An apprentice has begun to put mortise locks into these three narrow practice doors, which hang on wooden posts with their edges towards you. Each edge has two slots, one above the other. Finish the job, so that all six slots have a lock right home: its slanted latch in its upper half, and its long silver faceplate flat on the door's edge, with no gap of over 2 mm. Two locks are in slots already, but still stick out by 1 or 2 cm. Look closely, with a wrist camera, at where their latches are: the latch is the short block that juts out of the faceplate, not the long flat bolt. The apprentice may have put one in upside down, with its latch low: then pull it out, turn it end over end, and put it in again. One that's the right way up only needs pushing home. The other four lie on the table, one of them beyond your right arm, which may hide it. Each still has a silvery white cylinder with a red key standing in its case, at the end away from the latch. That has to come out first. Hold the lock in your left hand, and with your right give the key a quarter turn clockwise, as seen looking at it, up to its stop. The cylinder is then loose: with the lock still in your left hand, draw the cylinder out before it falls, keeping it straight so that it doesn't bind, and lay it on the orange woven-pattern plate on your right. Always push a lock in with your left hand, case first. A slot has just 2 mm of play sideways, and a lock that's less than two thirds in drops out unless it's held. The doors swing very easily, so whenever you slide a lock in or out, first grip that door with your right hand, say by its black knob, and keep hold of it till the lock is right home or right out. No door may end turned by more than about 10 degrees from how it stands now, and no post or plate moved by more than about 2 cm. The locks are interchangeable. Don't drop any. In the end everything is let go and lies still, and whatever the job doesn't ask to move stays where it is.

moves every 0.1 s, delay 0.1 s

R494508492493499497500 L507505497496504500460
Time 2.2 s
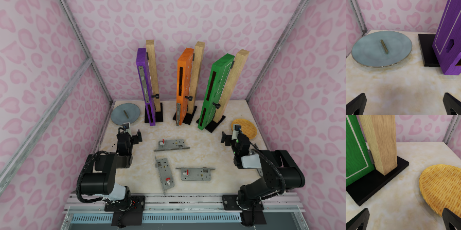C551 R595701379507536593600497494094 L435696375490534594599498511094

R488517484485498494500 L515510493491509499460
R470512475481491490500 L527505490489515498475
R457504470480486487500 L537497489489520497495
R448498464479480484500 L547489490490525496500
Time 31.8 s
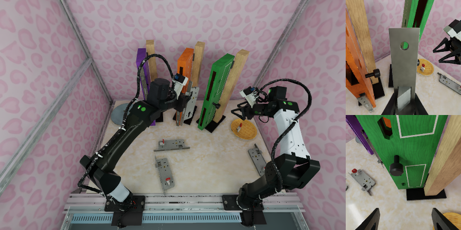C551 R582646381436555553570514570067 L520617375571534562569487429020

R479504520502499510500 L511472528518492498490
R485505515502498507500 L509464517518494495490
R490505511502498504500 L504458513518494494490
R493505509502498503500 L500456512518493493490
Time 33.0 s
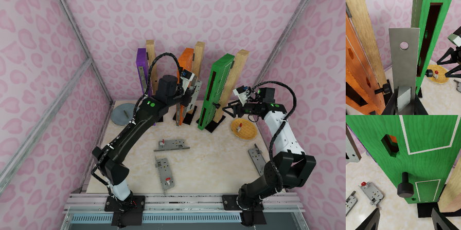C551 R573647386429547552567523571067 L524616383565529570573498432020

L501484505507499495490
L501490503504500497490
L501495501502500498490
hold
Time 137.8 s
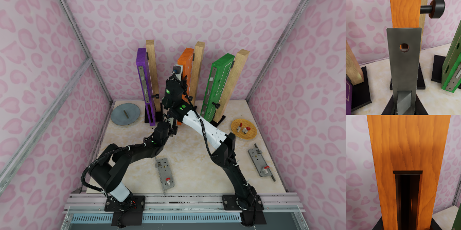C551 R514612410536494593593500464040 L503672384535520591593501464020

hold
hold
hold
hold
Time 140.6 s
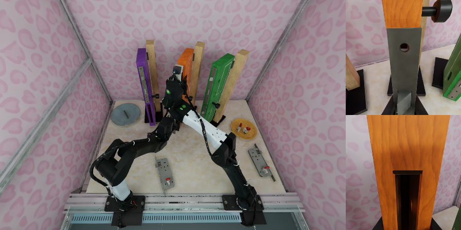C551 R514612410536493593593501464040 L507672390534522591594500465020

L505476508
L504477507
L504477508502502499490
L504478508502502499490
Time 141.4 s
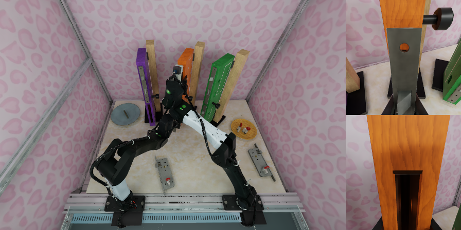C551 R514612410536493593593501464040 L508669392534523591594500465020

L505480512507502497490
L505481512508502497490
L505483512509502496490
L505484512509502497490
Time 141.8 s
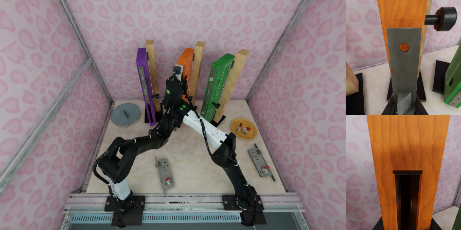C551 R514612410536493593593501464040 L508670394534521592594500465020

L505485511509502497490
L504487510509502497490
L504488510509502497490
L504490509509502497490
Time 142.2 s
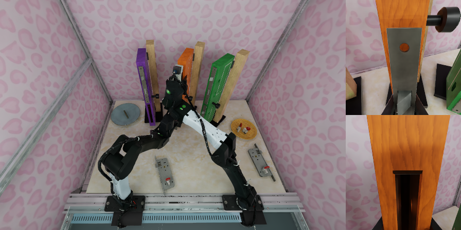C551 R514612410536493593593501464040 L509671396534516593594500465020

L503491508507503497490
L503492507507503497490
L503494507507503498490
L503495507507502498490
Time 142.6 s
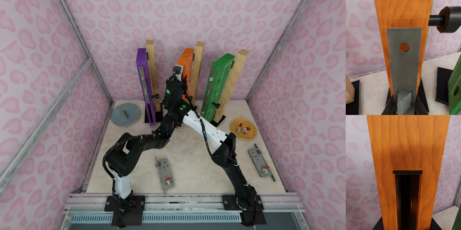C551 R514612410536493593593501464040 L510672398534512593594500465020

L503497506507502498490
L503496505506502498490
L502496505507502497490
L502498505508502497490
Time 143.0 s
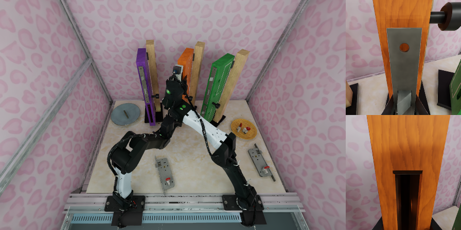C551 R514612410536493593593501464040 L510673400535507594594500465020

L502499505509503497490
L502498503507503498490
L502497501505503499490
L501497500503503500490
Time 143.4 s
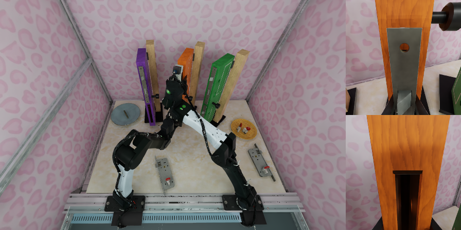C551 R514612410536493593593501464040 L511674401534500594594500466020

L501497500502503500490
L501497500502503500490
L502497500502503500490
L501497500502502500490
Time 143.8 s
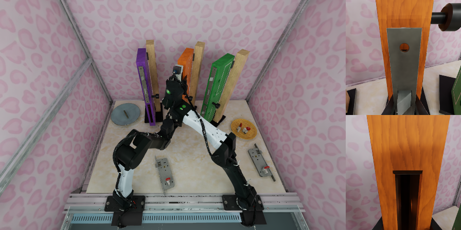C551 R514612410536493593593501464040 L511674401535499594594500465020

L501497500
L501497500
L501498500
L501498500
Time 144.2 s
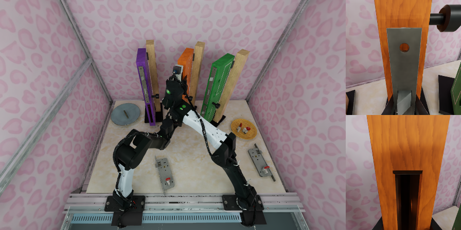C551 R514612410536493593593501464040 L511674401536499593593500464020

L501501500
L501504501500501501490
L501508501
L501511501498501501490
L501515501497500502490
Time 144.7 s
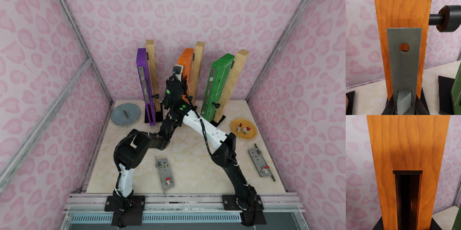C551 R514612410536493593593501464040 L511674401536497593593500464020

L502520502496500502490
L502528503495500503490
L502536503493500504490
L502536503492500505517
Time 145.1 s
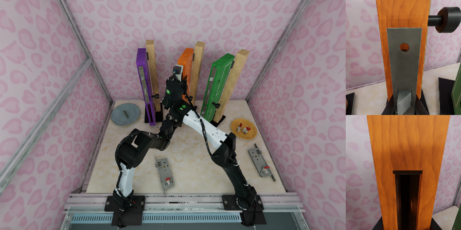C551 R514612410536493593593501464040 L511674401536494593593500464020

L502535503490500505517
L502536504489500506514
L497537506488498506500
L497543507486498508500
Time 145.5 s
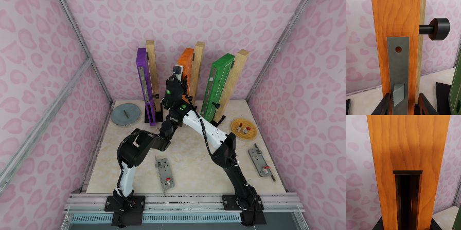C551 R514612410536493593593501464040 L512671400538488592592500462035

L498547506484498509500
L495552498480498511500
L492556489476498512500
L488561481472498513500
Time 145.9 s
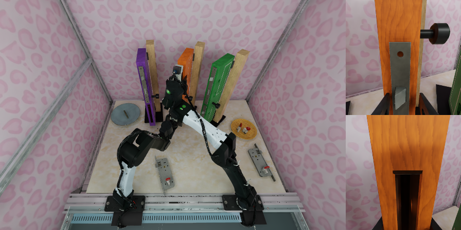C551 R514612410536493593593501464040 L512671400538488592592499462035

L486559473470497514500
L489545479476497511472
L491538487481497510472
L495540491484498510486
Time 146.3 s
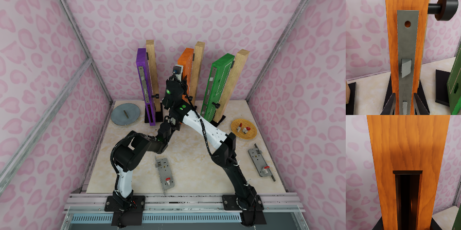C551 R514612410536493593593501464040 L508677396537501593593498463013

L496542491484498510500
L496540491485498510500
L496540491485498510500
L496536492486498509500
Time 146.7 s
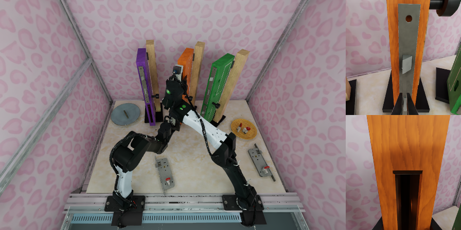C551 R514612410536493593593501464040 L508679395537504593593498463005

L497527495489499507500
L498520497491499506500
L498517498493500505500
L499515498494500504500
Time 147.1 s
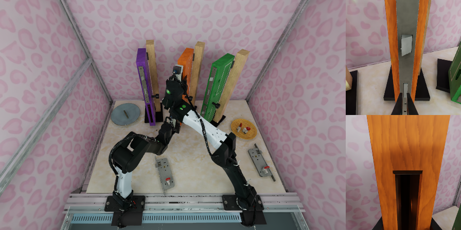C551 R514612410536493593593501464040 L507684394536512593593499464005

L500511499496500503500
L500507499497500502500
L500503499
hold
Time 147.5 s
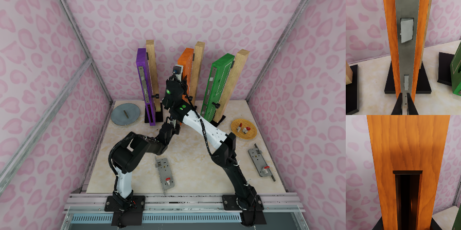C551 R514612410536493593593501464040 L507687393535518592593501464005

hold
L500497500
L500498500
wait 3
L502499503
L503498506502500499500
L504498507
L505498510
L506498512
L507498513
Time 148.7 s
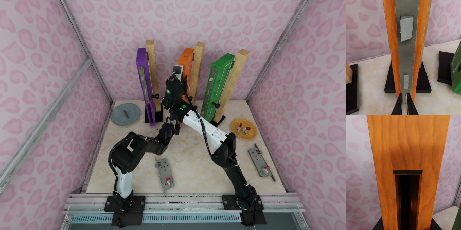C551 R514612410536493593593501464040 L507687393535518592593501464005

L507501514502500499500
L506503514
L506504514
L505503514
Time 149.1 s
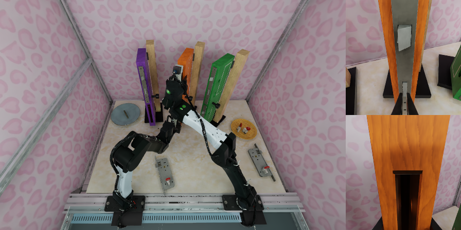C551 R514612410536493593593501464040 L509686395535516592593500464005

L505502515502500499500
L504504514
L504504515
L505502515
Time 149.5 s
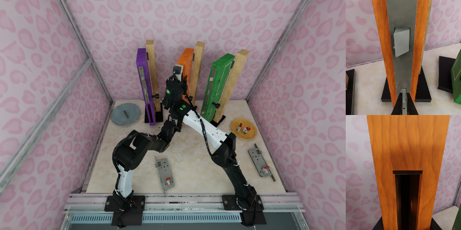C551 R514612410536493593593501464040 L510686397535516592593500464005

L505501514
L504500513502500499500
L503501512
L502501512502500499500
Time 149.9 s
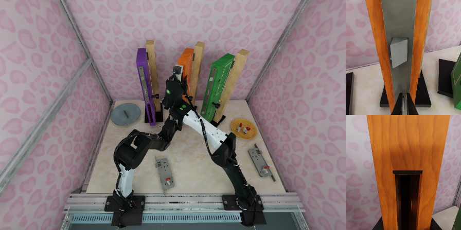C551 R514612410536493593593501464040 L511684399535514592593500464005

L502498513503500499500
L501497513503500499500
L501496513503500498500
L500500500500500500500
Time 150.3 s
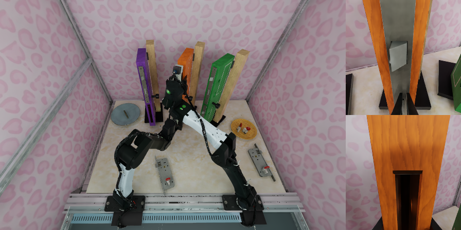C551 R514612410536493593593501464040 L511684400536513593593499464005

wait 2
L497501502
R501491498502499501490 L497500502
R504481494504499502490 L497501502
R504482495504499502532 L498500501
R504482495503499502532 L499500501
R505482495503499502529
R505481495504499502500
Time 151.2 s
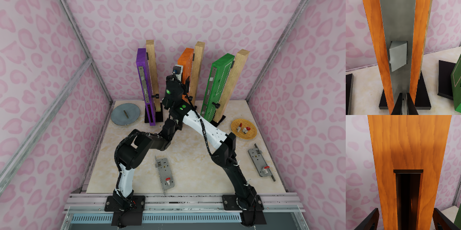C551 R514612410536494593593500464070 L511684400536513593593499464005

R505480494505499503500
R505479494505499503500
R505480495505499503500
R506479487505501505500 L498497497501499499500
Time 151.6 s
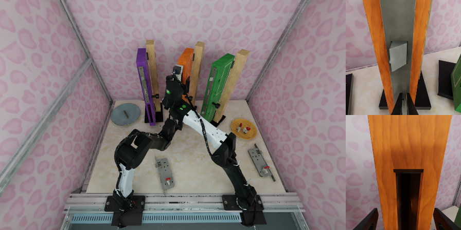C551 R514612410536493593593500464071 L511684400536513593593499464005

R507477479506502506500 L496494494502499498500
R500483467504501505500 L492494486502499498500
R491488457503499503500 L490491480503499498500
R480499448497492496500 L486485474505498497500
